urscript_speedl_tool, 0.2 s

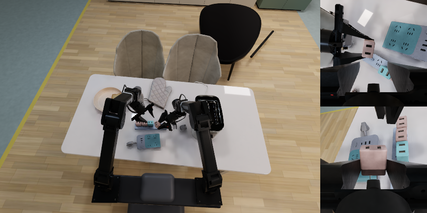R 12 1014 459, -77 57 -29, -14 30 95, 40. L -45 966 482, 57 79 -24, -79 44 -42, 53. Camera 1131, 2 86 51, 100 -2 0

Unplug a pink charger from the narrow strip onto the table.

speedl(in_tool([-0.088, 0.060, -0.084, -0.35, -0.92, 0.02]), a=5) # right
rq_move(255) # right
speedl(in_tool([-0.058, 0.067, -0.019, 0.04, -0.41, -1.11]), a=5) # left
rq_move(90) # left
